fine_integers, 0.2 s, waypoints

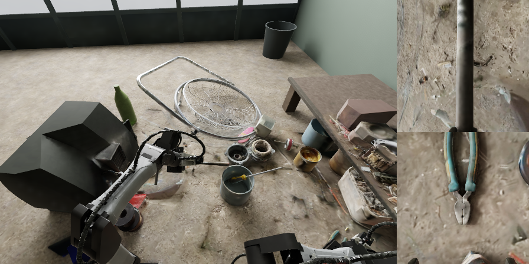R 57 -503 118, 26 -35 -90, -79 -61 0, 65. L 375 48 225, 45 -31 -84, -88 3 -48, 10. Camera -64 -39 884, 68 3 -73, 3 -100 -2
5661,-50297,11823,25874,-12704,5909,6509,37459,4830,22491,-19206,21586,-8383,1043

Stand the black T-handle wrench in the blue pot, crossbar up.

5648,-50302,11830,25905,-12699,5837,6551,39755,292,28504,-14383,23376,-9696,0
